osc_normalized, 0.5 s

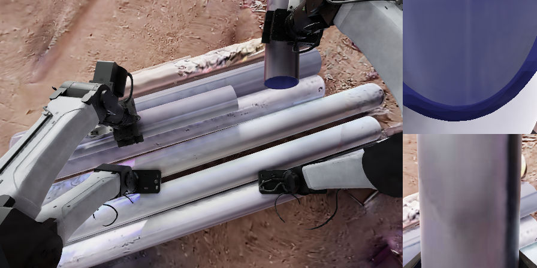R 383 -191 242, 36 -4 -93, -10 -99 1, 85. L 166 230 123, -2 -2 -100, 96 29 -2, 85. Camera 44 19 707, 17 1 -99, 0 -100 -1

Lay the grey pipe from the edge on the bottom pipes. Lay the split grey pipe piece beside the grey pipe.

[0.023, 0.362, 0.031, -0.002, -0.009, 0.557, -0.39, -0.008, 0.001, -0.036, 0.004, 0.005, -0.002, -1.00]
